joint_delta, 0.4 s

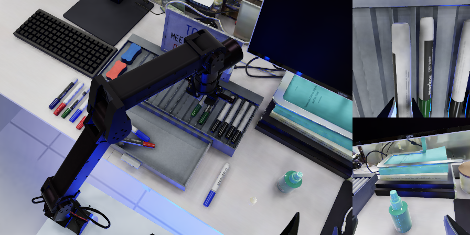R joints 12 1 1 -2 1 10, 241 -256 164, 98 19 -8, 18 -97 -17, 88. L joints -25 132 131 -81 -4 -21, 435 112 102, 8 0 -100, -6 -100 -1, 14. Camera 25 -26 867, 38 21 -90, 48 -88 0

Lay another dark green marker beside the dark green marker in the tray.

L500501462541502490486
